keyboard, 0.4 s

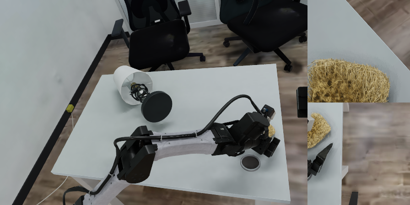R 250 507 363, 9 89 45, 97 2 -23, 92. L 157 774 495, 56 67 49, 64 3 -77, 91. Camera 805, -22 70 68, 96 29 0

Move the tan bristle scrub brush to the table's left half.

L> d8 f8 w6
